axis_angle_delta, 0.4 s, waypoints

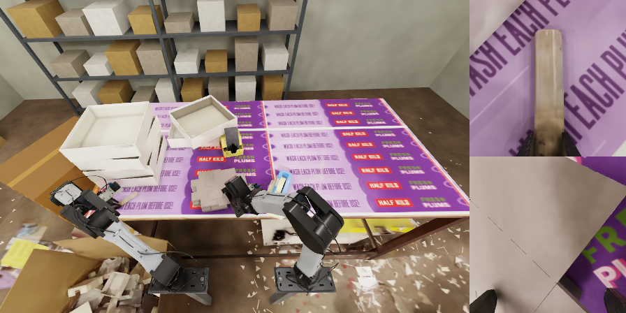R 312 38 50, 49 34 -80, -64 -49 -59, 92. L 307 580 14, 37 -36 -86, -71 -71 -1, 24. Camera -125 6 860, 65 2 -76, 0 -100 -2

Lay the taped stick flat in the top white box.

right position: -2.3 0.3 -2.1; rotation: -0.38 0.85 0.37 5.5
left position: -2.1 -1.1 0.2; rotation: -0.52 0.37 0.77 5.0; gripper: 1.3
